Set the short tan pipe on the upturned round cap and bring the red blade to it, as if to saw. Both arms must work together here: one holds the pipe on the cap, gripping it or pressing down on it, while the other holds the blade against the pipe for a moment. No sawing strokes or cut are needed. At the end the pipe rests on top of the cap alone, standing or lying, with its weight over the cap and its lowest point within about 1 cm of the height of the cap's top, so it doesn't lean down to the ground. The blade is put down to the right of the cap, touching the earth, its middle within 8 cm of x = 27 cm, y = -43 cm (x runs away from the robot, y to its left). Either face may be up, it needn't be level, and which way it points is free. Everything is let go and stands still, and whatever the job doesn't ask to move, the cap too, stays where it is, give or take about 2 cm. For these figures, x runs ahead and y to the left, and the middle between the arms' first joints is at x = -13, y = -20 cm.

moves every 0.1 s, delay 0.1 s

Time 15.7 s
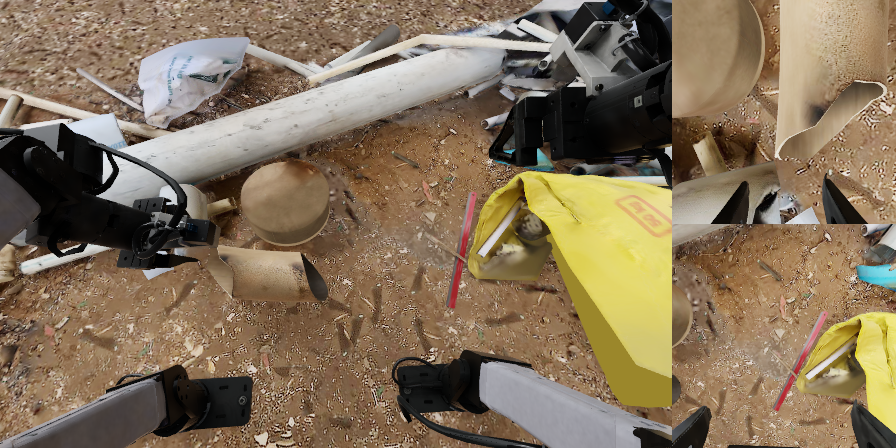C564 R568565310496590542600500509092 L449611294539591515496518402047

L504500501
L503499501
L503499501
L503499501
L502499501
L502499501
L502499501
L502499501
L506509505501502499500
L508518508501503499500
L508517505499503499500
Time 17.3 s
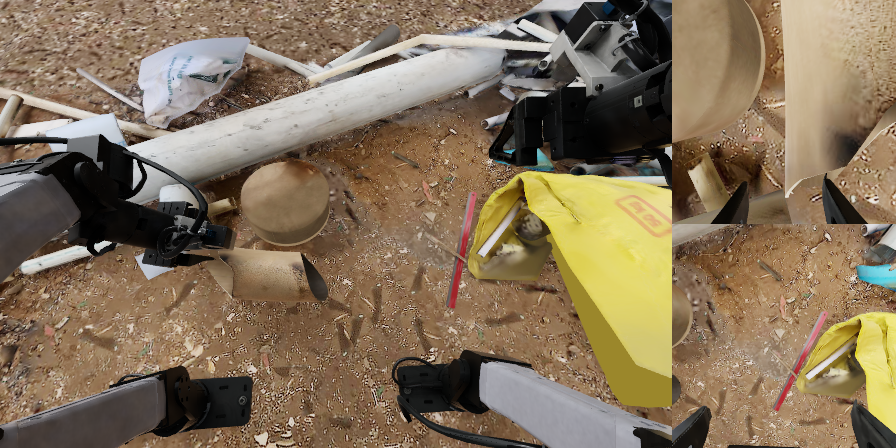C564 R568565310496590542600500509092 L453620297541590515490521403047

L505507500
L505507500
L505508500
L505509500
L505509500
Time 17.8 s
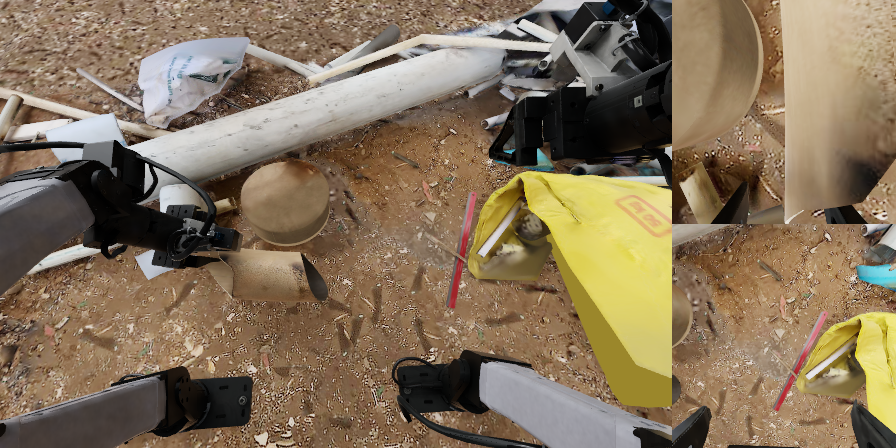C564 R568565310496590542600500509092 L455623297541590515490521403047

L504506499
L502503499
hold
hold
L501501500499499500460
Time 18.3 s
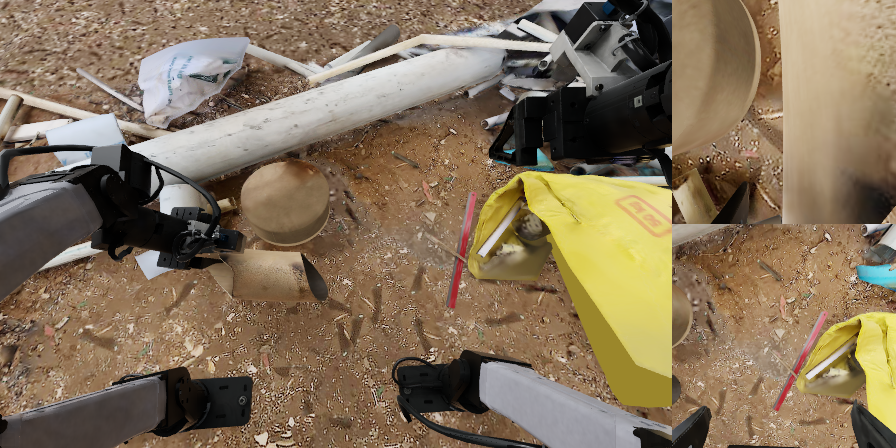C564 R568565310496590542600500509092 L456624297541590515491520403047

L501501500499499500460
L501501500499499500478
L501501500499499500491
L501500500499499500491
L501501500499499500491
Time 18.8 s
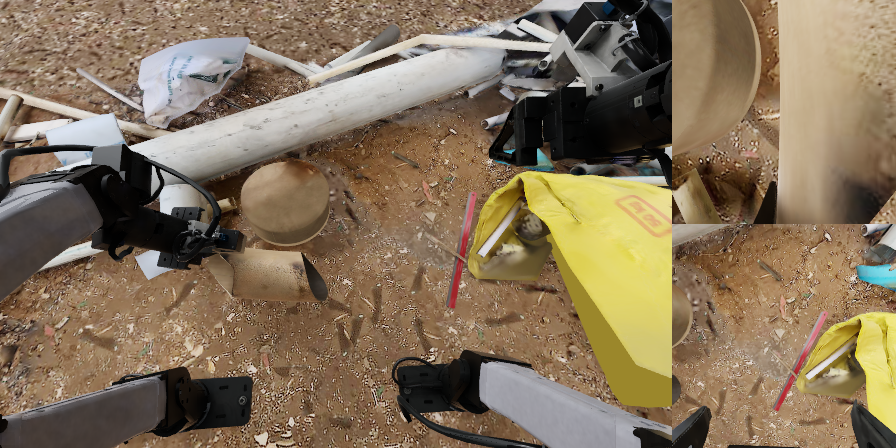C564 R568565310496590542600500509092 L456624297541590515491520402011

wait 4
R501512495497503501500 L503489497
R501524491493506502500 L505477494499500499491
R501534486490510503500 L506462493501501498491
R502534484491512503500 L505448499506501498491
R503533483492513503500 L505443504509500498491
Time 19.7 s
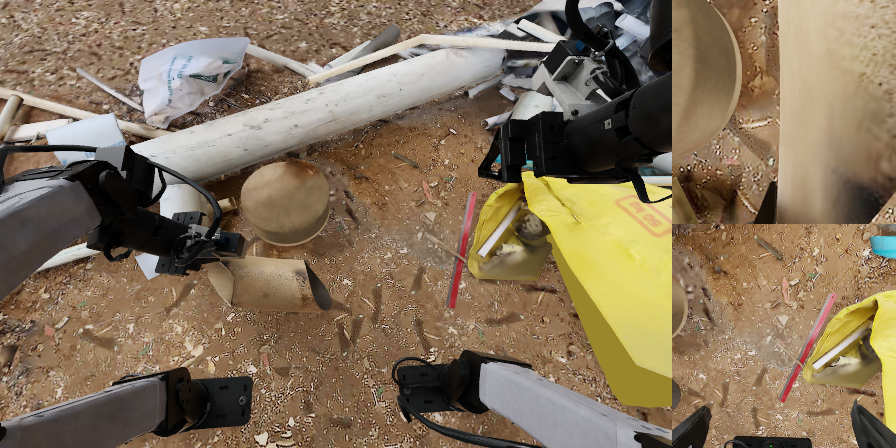C564 R567574307495594533600504504092 L458621292543590507491512401010

R503533481492513502492 L506445511509499498491
R503534480491513501492 L506446518507498498491
R503534480491513501500 L506447522506497498491
R503534479491513500486 L504456531505495498491
R503535478492513500486 L502468538504493498491
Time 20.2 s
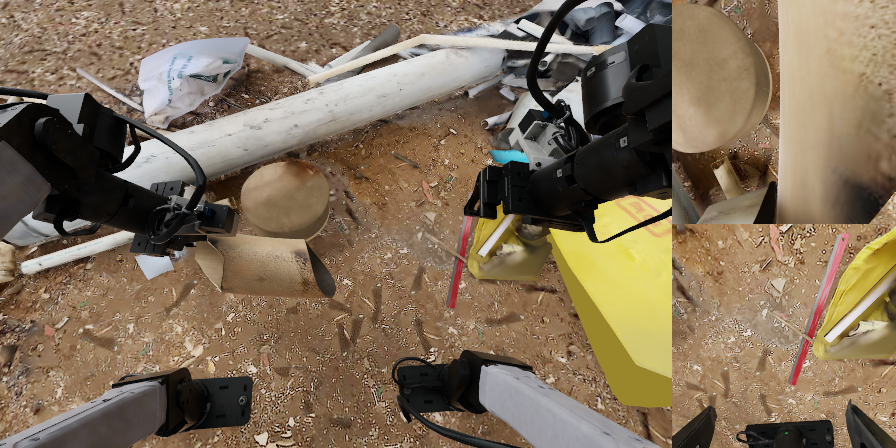C564 R568589298495598519599507489081 L459602296542590512491518402010

R503535478492513499493 L501475542502492499491
R503535478492513499485 L501479544502491499491
R503536478492513499486 L501481545502491500491
R503537477492512498494 L500483545502490500491
R503523485495509498500 L499486531502493500491
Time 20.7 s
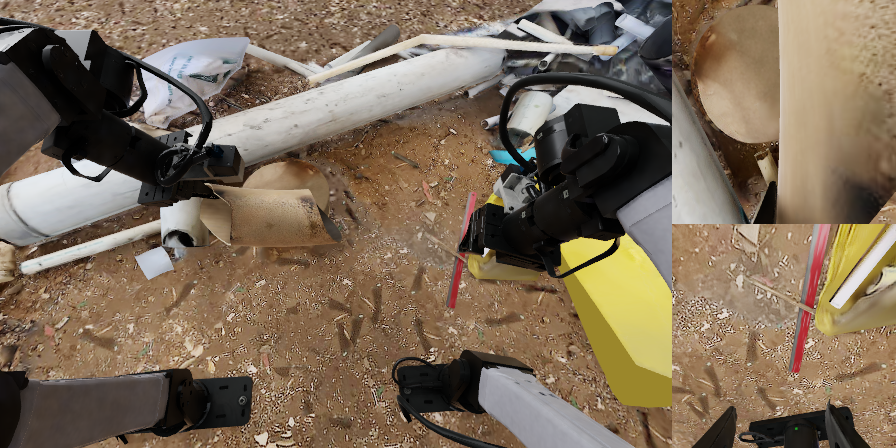C564 R568605289496600505597505474057 L460597313540590516499517402011

R503522487497508498486 L500489532503493500491
R503526488498507498486 L501491538504493500491
R502532484496507498493 L502492545504492500491
R502530487496505498495 L501501538503492500491
R502525492498504498495 L501505529503493500491
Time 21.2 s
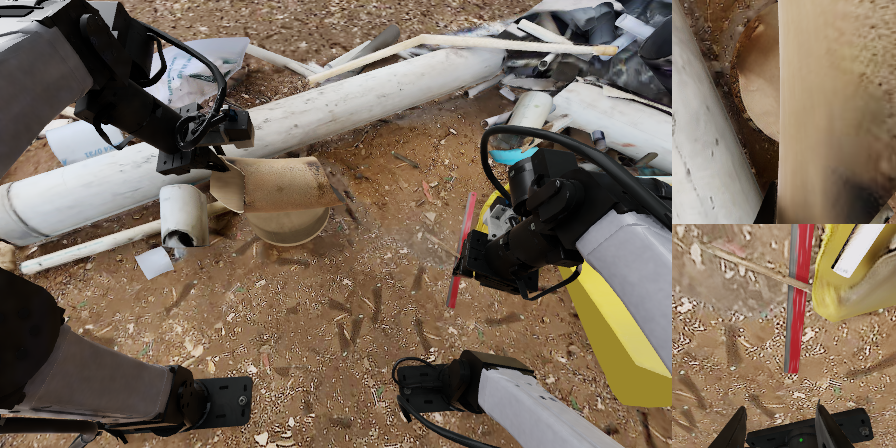C564 R568617283497600498594503466042 L460598327538591518507517402011

R502521495499503498500 L500506522503495500491
R503515496 L500501516503496500491
R503508497 L500502510503498499491
R503504499 L500502506503498499491
R502503499 L500505503
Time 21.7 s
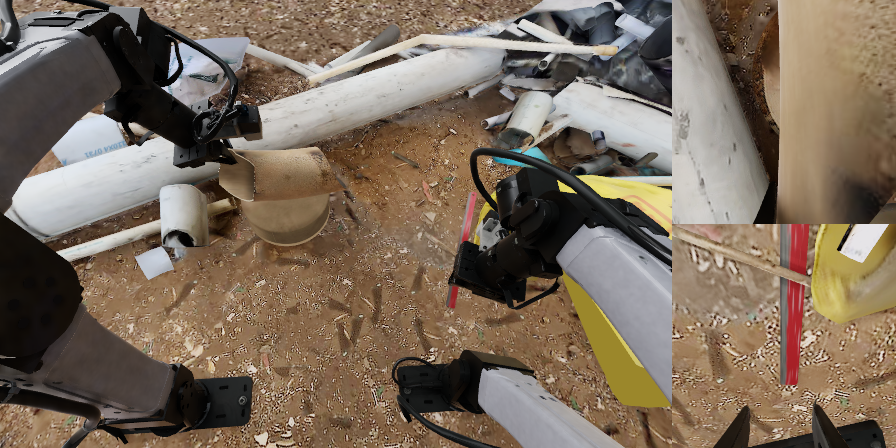C564 R568623281497600497593502464039 L460603334536591522511519403011

R502503499 L500505500
R502503499
R503503499 L500501501
R503503500 L500504500
R502502500 L500507499
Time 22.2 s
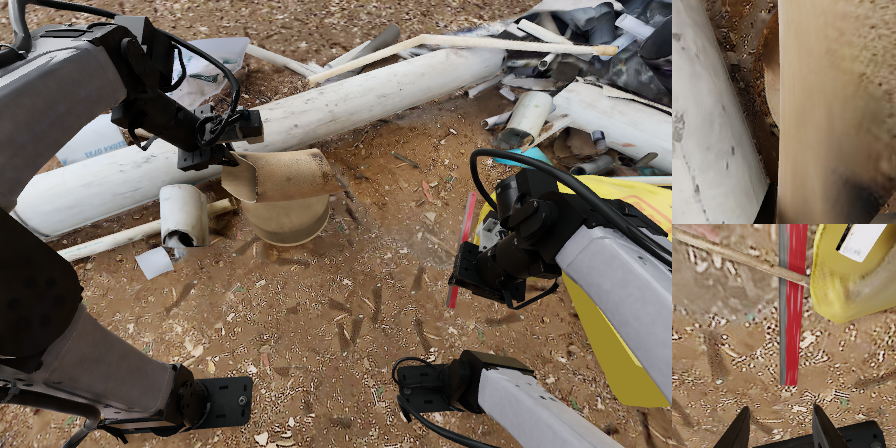C564 R568623281498600497593501464039 L461606335537590523512520403011

R502502500 L499508498
R502502499 L498507497
R501502499 L498507497
R501502500 L498507497
R501501500 L498507497
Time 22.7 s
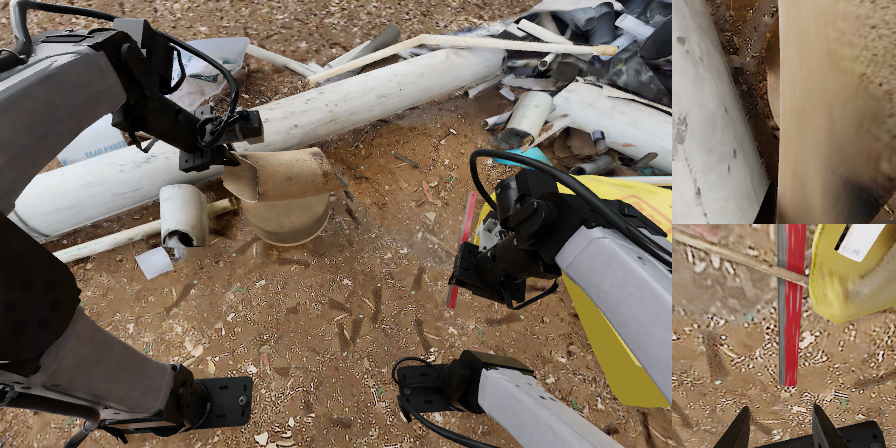C564 R568623281498600497593501463039 L461606335538589525513521403011

R502501500 L498507497
R502501500 L498507497
R502501500 L498507497
R502501500 L498507497
R501501500 L498507497
L498507497
R502501500 L498507497
R502501500 L498507497
R502501500 L498507497
L498507497
L498507497
L498507497
L498507497
L498507497
L498507497
L498507497
L498507497
R502510501 L498507497
R504518502 L498507497
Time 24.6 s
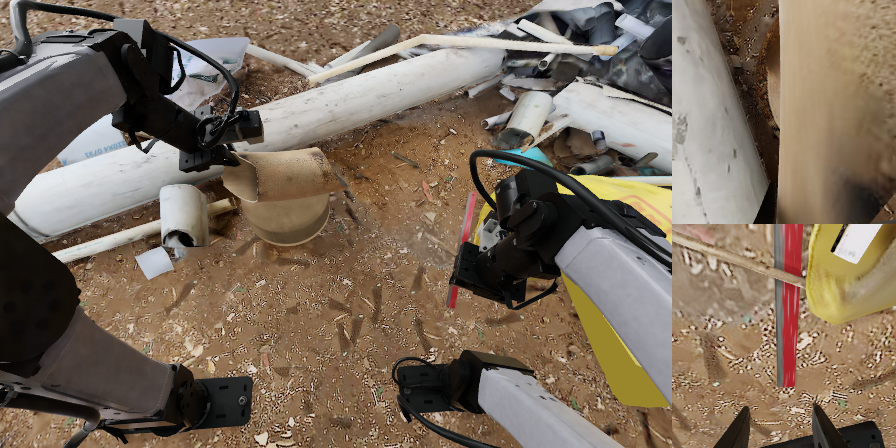C564 R568624281499600498593500463039 L461606335538589525513521403010

R503516500 L498507497
R502515498 L498507497
R502514500 L498507497
R501514499 L498507497
R501512498 L498507497
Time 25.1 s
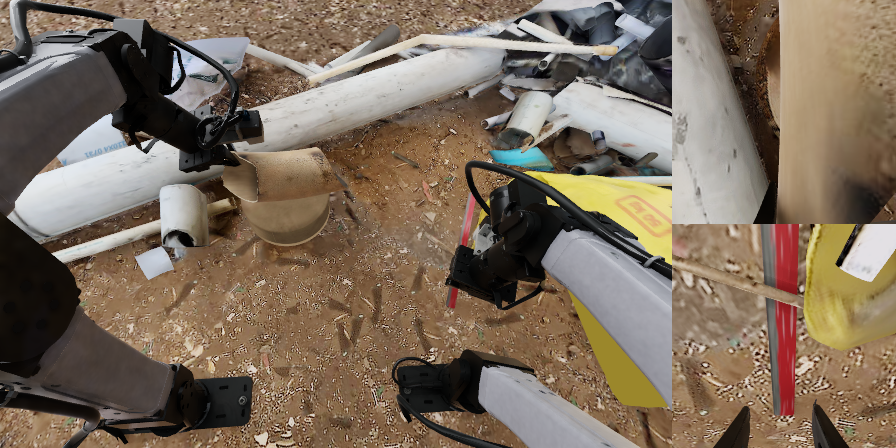C564 R570631282499600498592500462039 L461606335538589525513521403010

R501510499 L498507497
R500509499 L498507497
R500509498 L498507497
R500509498 L498507497
R500509498 L498507497
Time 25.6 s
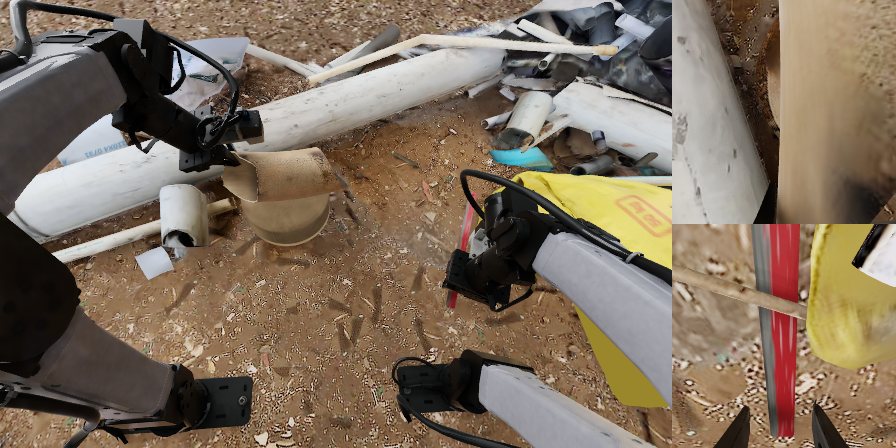C564 R570635282499600498592500462039 L461606335538589525513521403010

R500505499 L498507497
R500504498 L498507497
R500504498 L498507497
R500504498 L498507497
R500504498 L498507497
R500504498 L498507497
R500504498 L498507497
R500504498 L498507497
R500504498 L498507497
R500504498499498500462 L498507497
R500504498499498500462 L498506497
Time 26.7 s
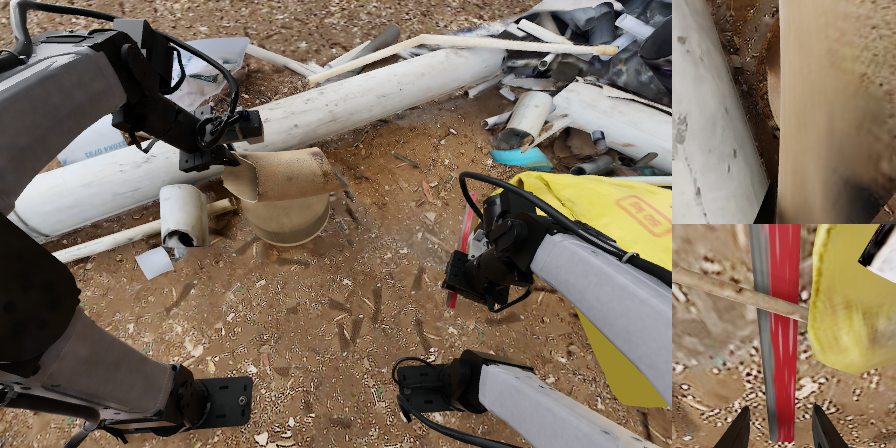C564 R570636282500600498592499462028 L461606335538589525513521403010

R496502499500498503483 L498507497
R495502499500498503483 L498507497
R496502499500498503483 L498507497
R496502499500498503490 L498507497
R496502499500498503490 L498507497
R496502499500498503490 L498507497
R496502499500498503490 L498507497
R496502499500498503490 L498507497
R496502499500498503490 L498507497
R496502499500498503490 L498507497
R496502499500498503490 L498507497
R489500501500491503490 L498507497
R482498504500483502490 L498507497
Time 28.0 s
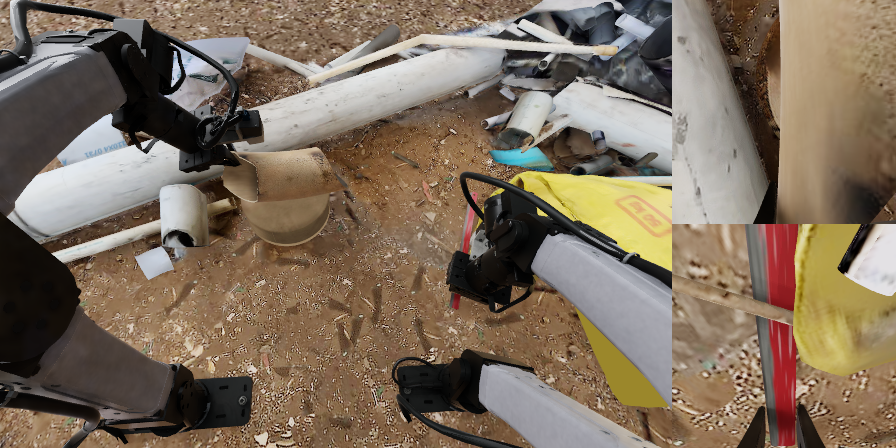C564 R571636282501600498593498462018 L461606335538589525513521403010

R477498506500476502490 L498507497
R474498508500473502490 L498507497
R472498510500473503490 L498507497
R468498512500472504490 L498507497
R461496515500473504490 L498507497
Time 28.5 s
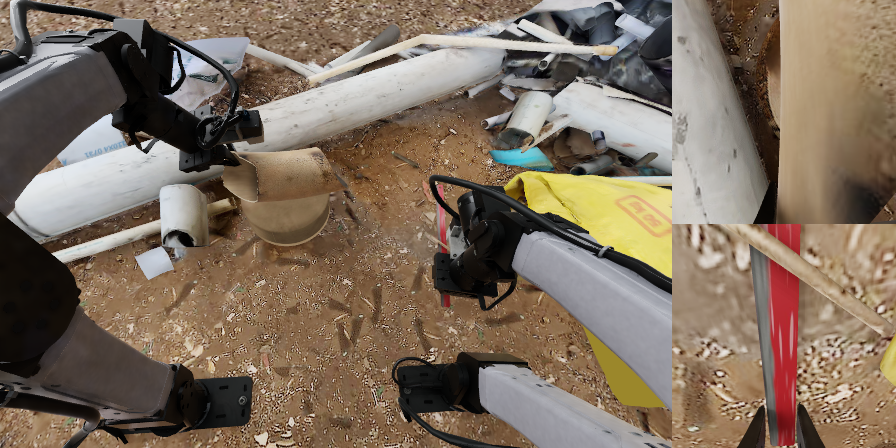C564 R564636283504600497599496489018 L461606335538589525513521403010

R455495518500475505490 L498507497
R462494516501482505490 L498507497
R465476521502490506490 L498507497
R465457527503495506490 L498507497
R462441533506498507490 L498507497
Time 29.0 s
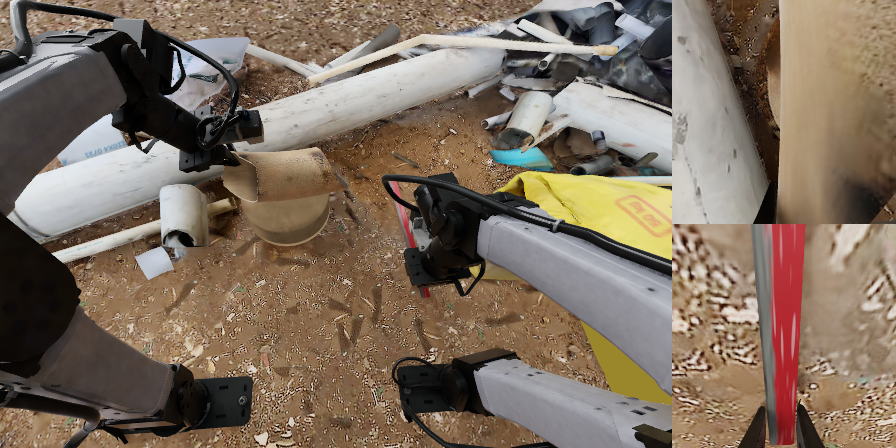C564 R552633288503600497599497515018 L461606335538589525513521403010

R462437530506500508490 L498506497
R464435521505502508490 L498507497
R464435516504502508490 L498507497
R462434512504502508490 L498507497
R460435510504502509490 L498507497
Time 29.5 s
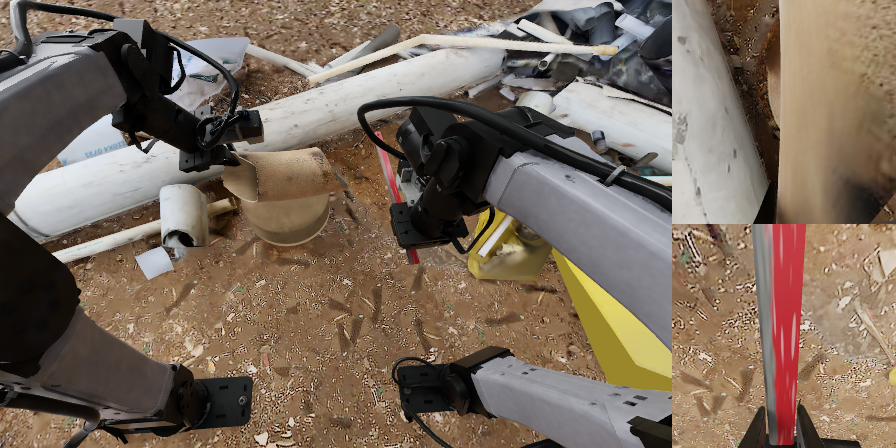C564 R540608297499600502599501517018 L461606335538589525513521403010

R453441510504502510490 L498507497
R447445511503503511490 L498507497
R446462512502503510490 L498507497
R448475512501503510490 L498507497
R452484510499503508490 L498507497
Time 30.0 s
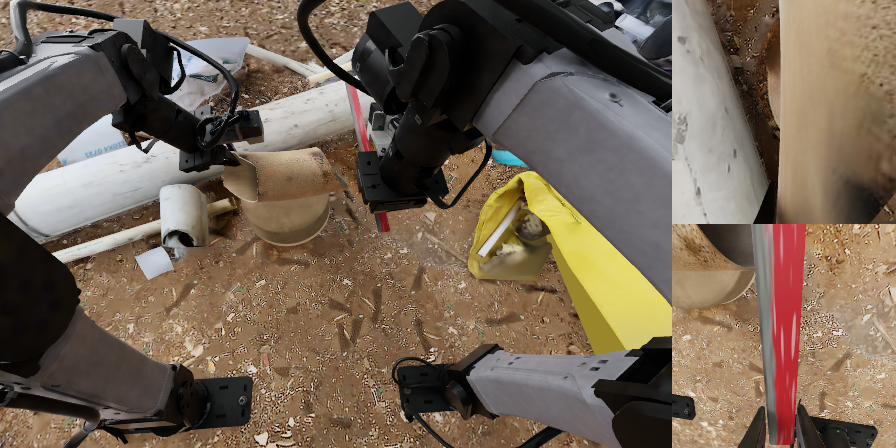C564 R522588302490599507598508517018 L461606335538589525513521403010

R466488505499502507490 L498507497
R465493504499502507490 L498507497
R461495506500501507490 L498507497
R455497508500501508490 L498507497
R461504507500501507490 L498507497
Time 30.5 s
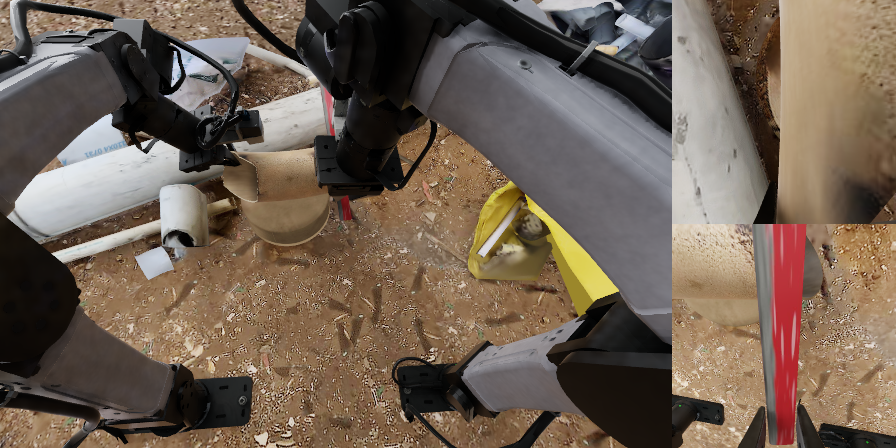C564 R509588306486599506598513515018 L461606335538589525513521403010

R470507505500501507490 L498507497
R476507503500500506490 L498507497
R483507499498500504490 L498507497
R488512496497499502490 L498507497
R490513495497499502490 L498507497
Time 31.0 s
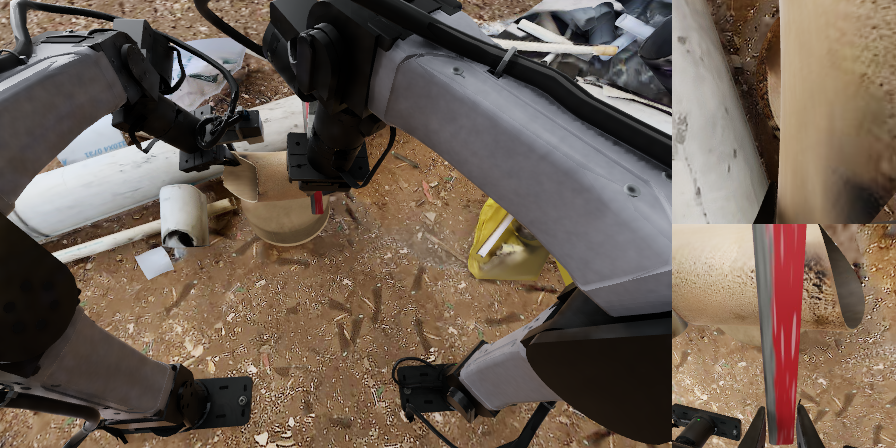C564 R500591309481598509597518514018 L461606335538589525513521403010

R492512495497499501490 L498507497
R492508494497499501490 L498507497
R493507495498499502490 L498507497
R493509495498498502490 L498506497
R494509495498498502490 L498507497
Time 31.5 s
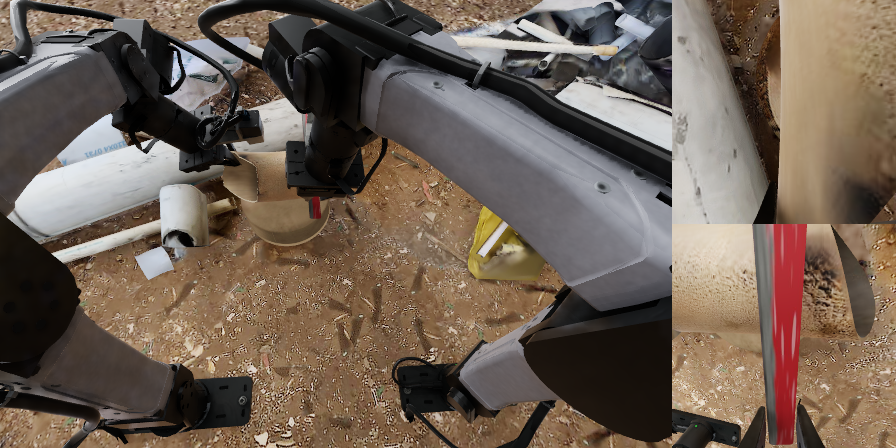C564 R499595310481598508598518513018 L461606335538589525513521403010

R494505495498498502490 L498507497
R494502495 L498507497
R494499496 L498507497
R494499496 L498507497
R494499496 L498506497
R494499496 L498507497
R494499496 L498507497
R494499496 L498507497
R494499496 L498507497
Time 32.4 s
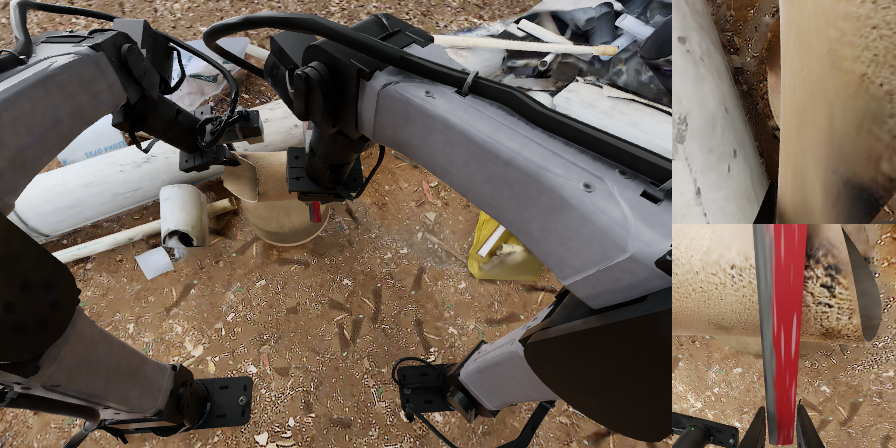C564 R499597309481598507598518513018 L461606335538589525513521403010

R495499496 L498507497
R496499497 L498507497
R497499498 L498507497
R498499499 L498507497
R498499499 L498507497
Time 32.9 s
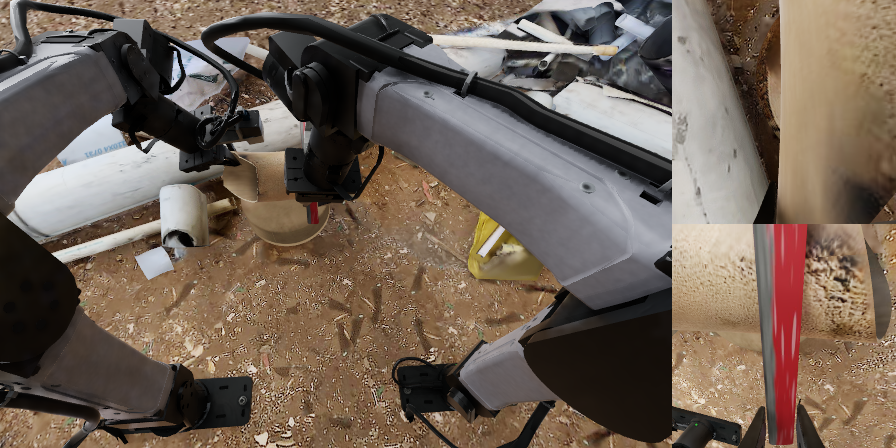C564 R498597308480598506597520514018 L461606335538589525513521403010

R498499499 L498507497
L498507497
L498507497
L498507497
L498507497
R500501501 L498507497
R500503501 L498507497
R500504501 L498507497
R501505500 L498507497
R502504499 L498507497
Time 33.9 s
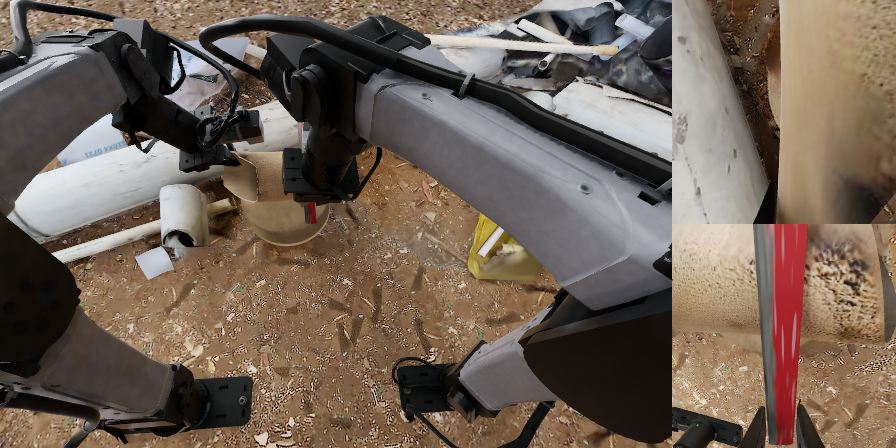C564 R497597309479597506597520514018 L461606335538589525513521403010

R502503499 L498507497
R502503499 L498507497
R502503499 L498507497
R502503499 L498507497
R502503499 L498507497
R502503499 L498507497
R502503499 L498507497
R502503499 L498507497
R502503499 L498507497
R502503499 L498507497
R502503499 L498507497
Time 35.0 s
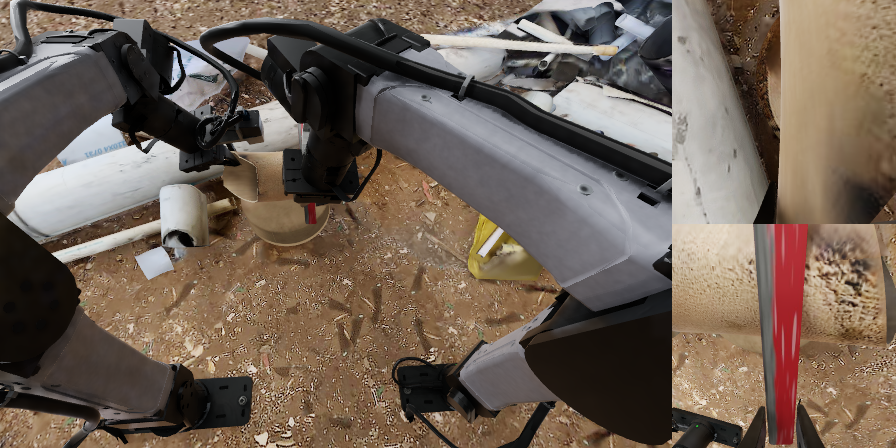C564 R497598309478597507597521514018 L461606335538589525513521403010

R502502499 L498506497
R502502499 L498507497
R502502499 L498507497
R502502499 L498507497
R502502499 L498507497
R507494491499502499490 L498505498
R513486483498504498490 L499504498
R525481479498509497490 L499503499
R533476479499513497490 L499502499
R532475486501514498490 L499502499
R531486502503515498490 L499502499498500502515
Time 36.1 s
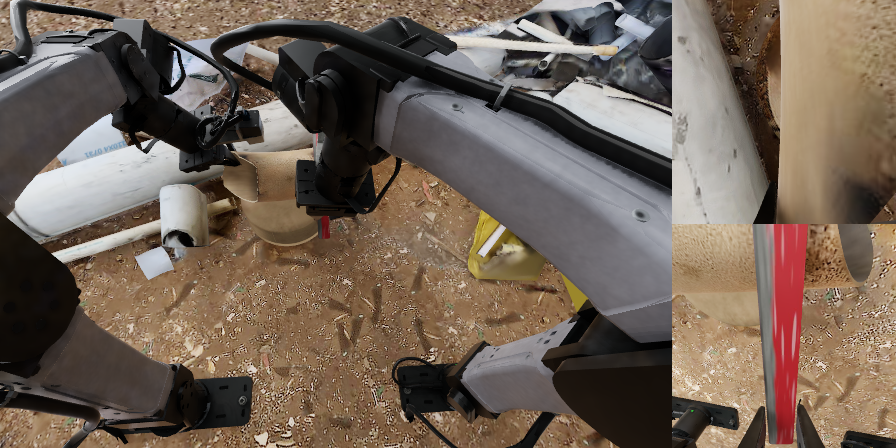C564 R504595301483599501598517508018 L461606335538589525513521403010

R534500517503516497490 L499502499498500502515
R537511524502516496490 L499502500499500502512
R526506520503511497490 L496499501
R525506519503510497490 L495499501500500502521
R527510521503510497490 L495499501500500502521
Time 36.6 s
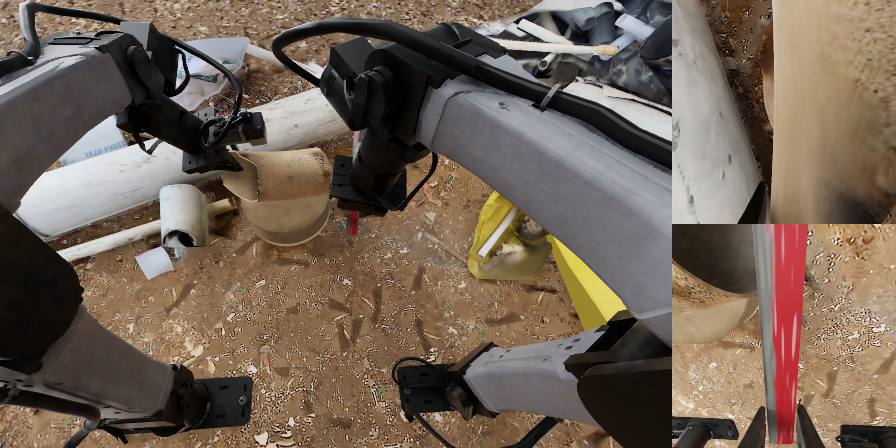C564 R516598305487599502599513491018 L462607335539589523513520403029

R533516524502512496490 L495498501500500502511
R525511518502509497490 L495498501
R525514516501508496490 L496498501
R528518516500509496490 L495498502
R534524519499511495490 L495498502
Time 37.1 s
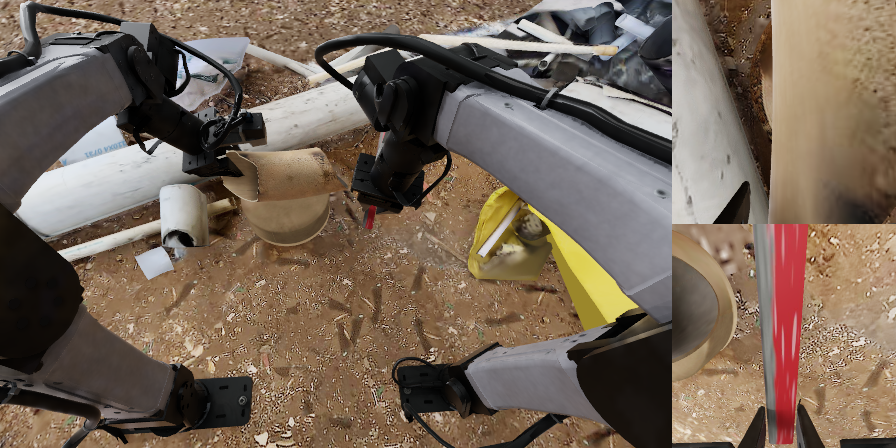C564 R525605310489599503597512478018 L462607335539589523513519403045

R526516514500508496490 L496498502
R523518512500508496490 L492490500
R524522512501509496490 L489483499
R529529513499511495490 L486476500502500502500
R523521509499509495490 L488478505505500502500
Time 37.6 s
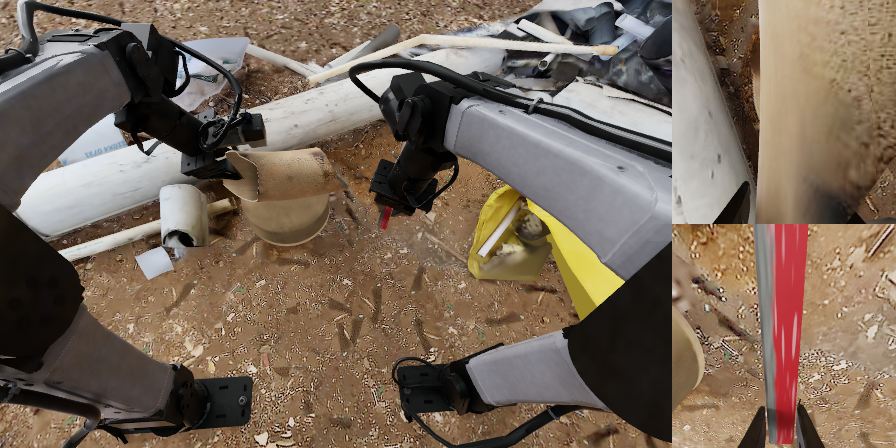C564 R535616314492600501594508466018 L462606333539590519513516402045

R518520507499509495490 L484470502505500502500
R515522507500510495490 L480459498505500502500
R517526507499512495490 L478452499506501502500
R515523505499511495490 L480452501508501502500
R511515505500509496490 L484457500508502502500
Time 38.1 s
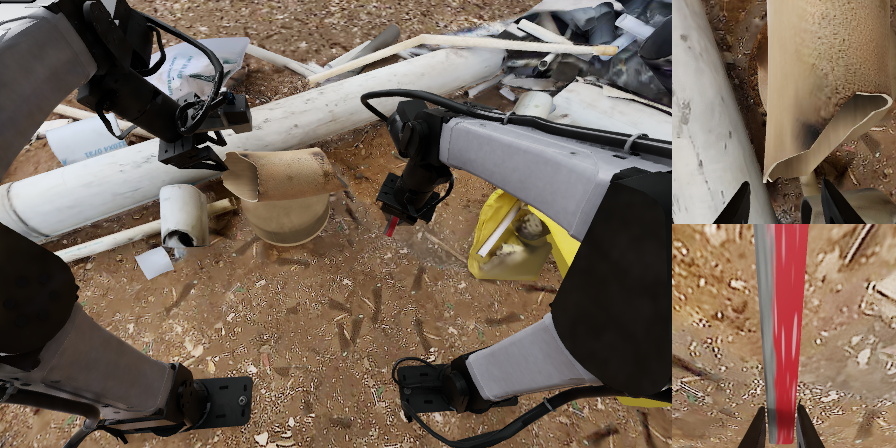C564 R540627315495600498590504457018 L458596331538591518514514402045

R508509505501507496490 L487462500507502502500
R507506506502506497490 L489467499506502502500
R507505506502505497490 L489472500506501501500
R507504506502505497490 L489477501505501501500
R507503506501505496490 L490480500504501501500
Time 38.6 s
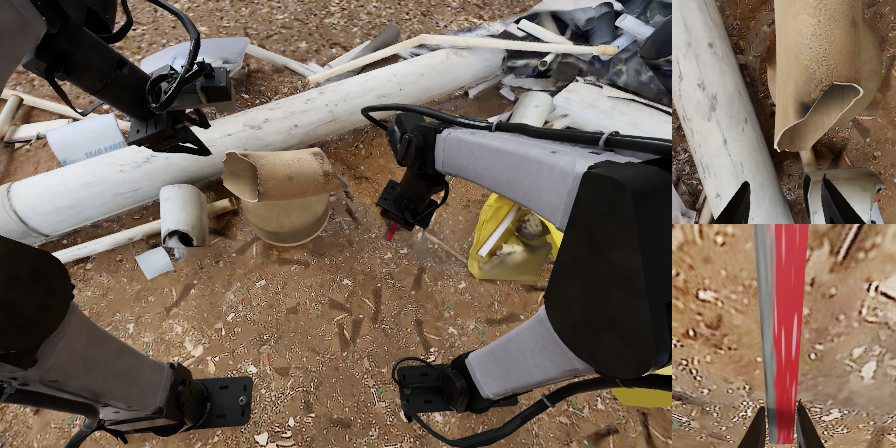C564 R541632314496600497588502452018 L455586329537590520513517402045

R507502506501504497490 L492484502504501501500
R507503506501504497490 L493490502503501501500
R506504506502504497490 L493493502
R507506505502505497490 L493494502
R507506505501505496490 L493493502503501501500
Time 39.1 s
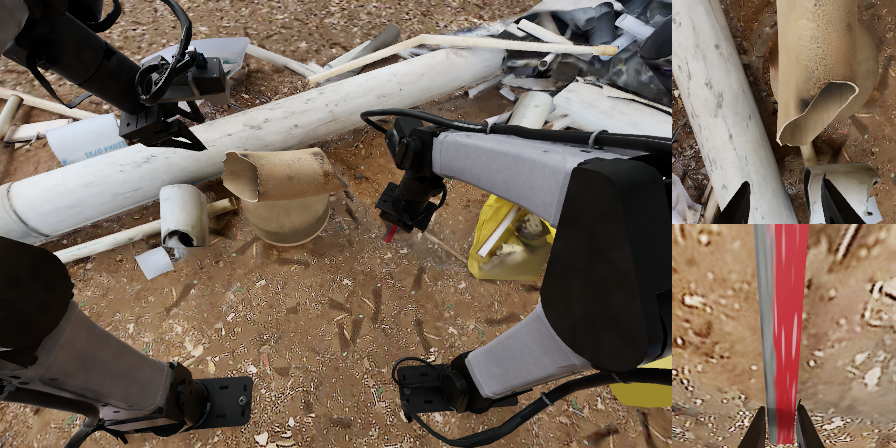C564 R541634314497600497587502450018 L455583329537590521513517402045

R506503505501505496490 L493493502503501501500
R506501506502504497490 L493493502503501501500
R505498507502503497490 L493492502503501501500
R505498507502502497490 L493493502503501501500
R505497507502502497490 L493493502503501501500
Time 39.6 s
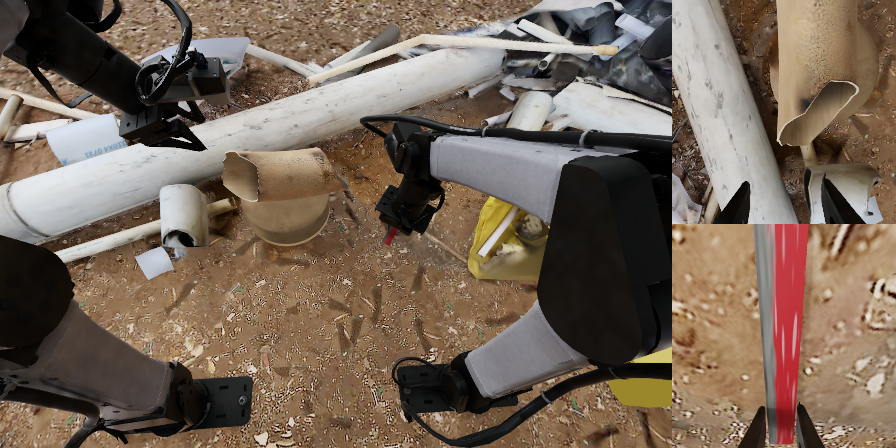C564 R542636314497600496586500449018 L455583329537590521513518402045

R505497507502502497490 L493493501503501501500
R505497507502502497490 L493493501
R505497507502502497490 L493493501
R505497507502502497490 L493493501
R504497507502502498490 L493493501
R503497506 L495494501
R502497506 L497495501
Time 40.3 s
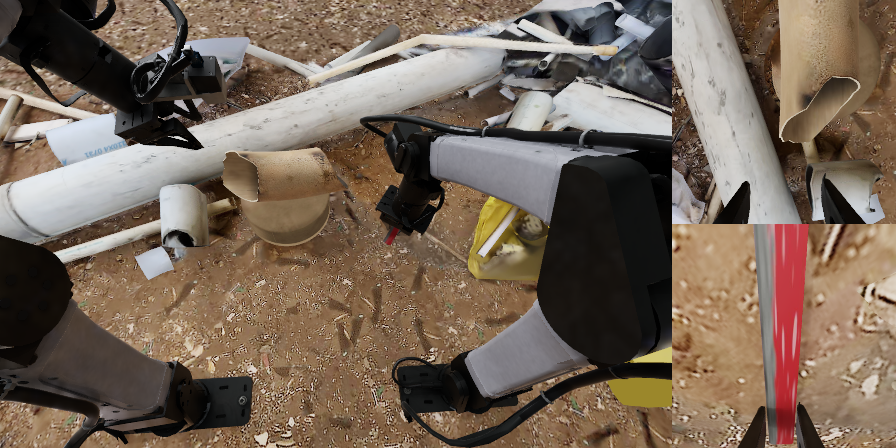C564 R543636314499600497585499448018 L454582330537590522512519403045

R501497506 L499497500
R501497506 L499498500
R501497506
R501497506
R501497506
R501497506
R500497506
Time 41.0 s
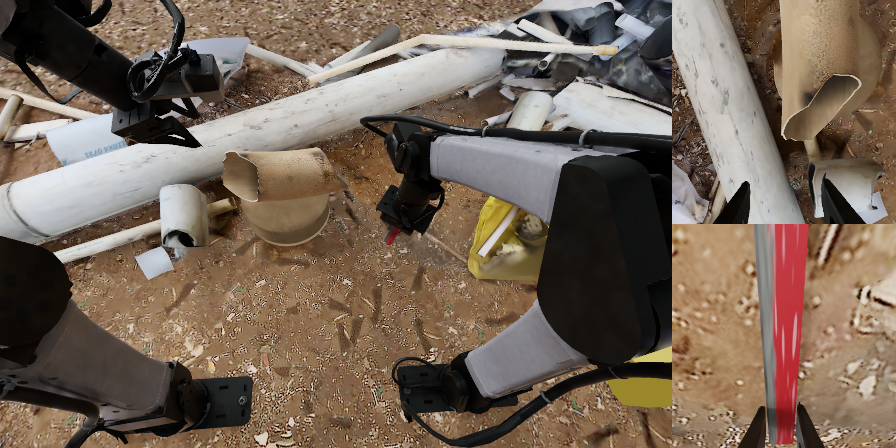C564 R543636314500600497585499447018 L453582330537590523512520403045

R500497504
R499498503
R499498502
R499498502
R499498502
R499498502
R499497502501500500521
R499497501501500500521
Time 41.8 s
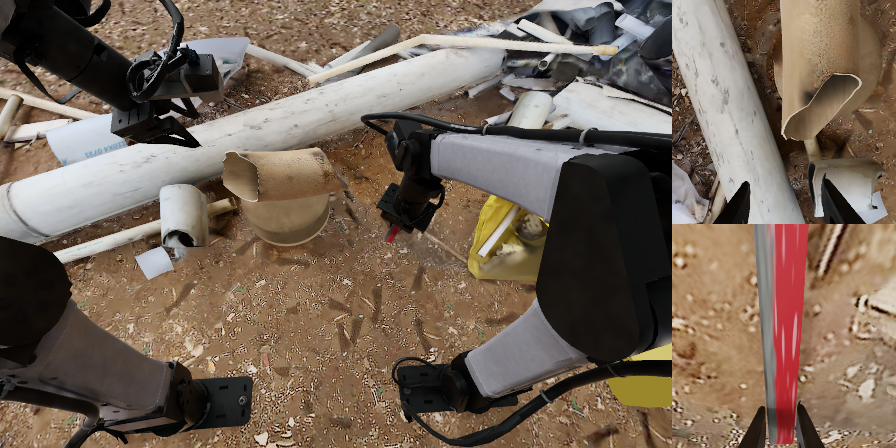C564 R543635315500600498585499447020 L453582330537590523512520403045

R499485501500500500516
R499474500
R500456496
R501444490503500501500
R504436481505500502500
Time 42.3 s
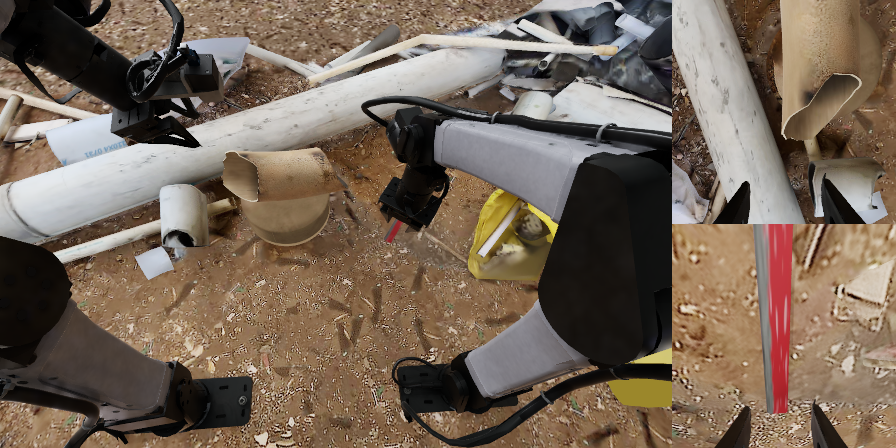C564 R544628314501600494585495447037 L453582330537590523512520403045

R505437474506500502500
R504459480505500502500
R501479492504500502500
R499493498
R499496497
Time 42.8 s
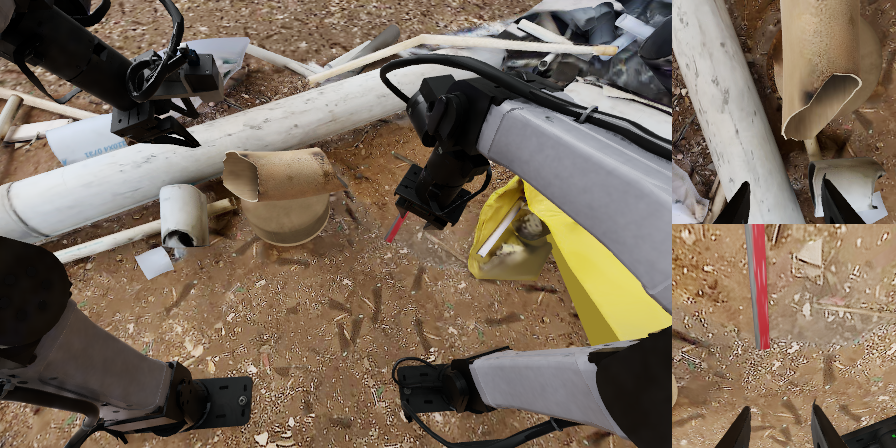C564 R545611307500600498585499447037 L453581330537590523512520403045

R499496497
R499496498
R499496498
R499496498
R499497497
R499497497
R499497498
R499497498
R499497498
R499497498
R499497498
R499497498
R499497498
R499497499
R499498499
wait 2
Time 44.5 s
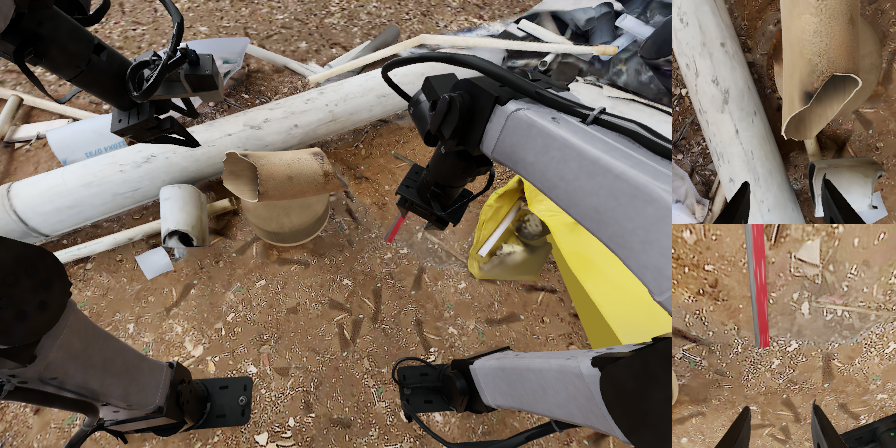C564 R546610307500600499585499447037 L453581330537590523512520403045

hold
hold
hold
hold
hold
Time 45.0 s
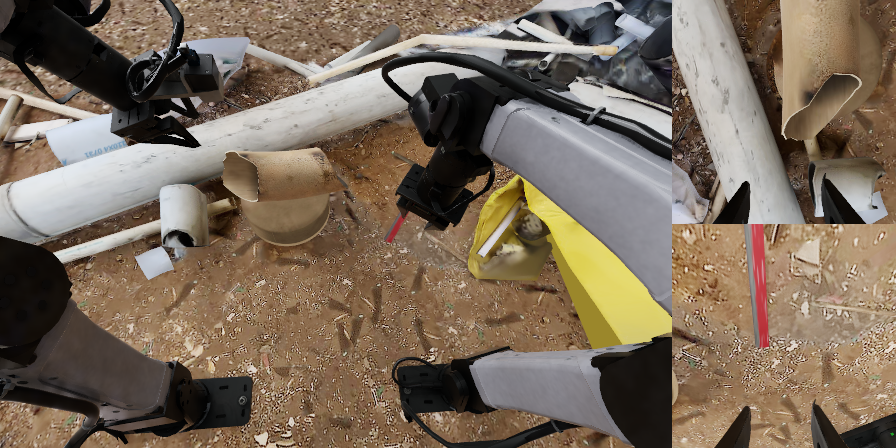C564 R546610307500600499585499447037 L453581330537590523512520403045

hold
hold
hold
hold
hold
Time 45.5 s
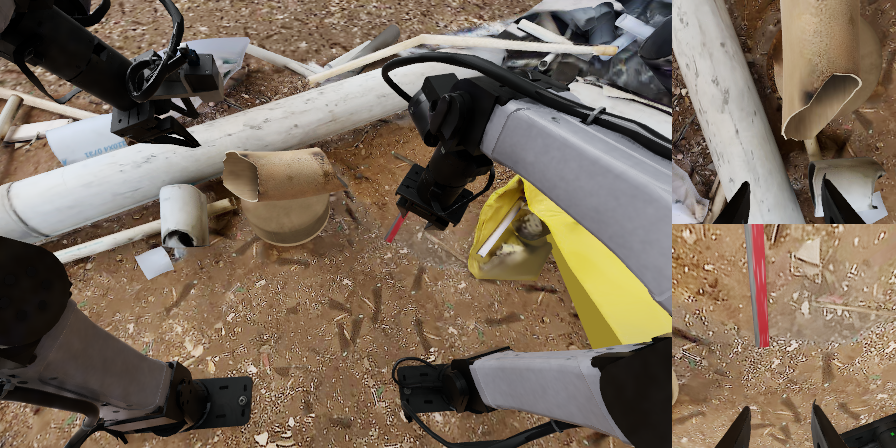C564 R546610307500600499585499447037 L453581330537590523512520403045

done
